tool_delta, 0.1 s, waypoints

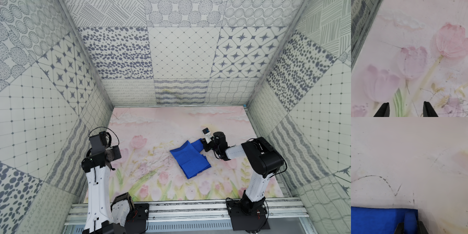R 199 873 506, -44 60 67, 83 0 55, 11. L -329 702 331, -22 82 52, 93 1 38, 35. Camera 890, 1 77 64, 100 -1 0

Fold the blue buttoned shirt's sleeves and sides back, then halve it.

R512515473500498501489 L499500500499499500499
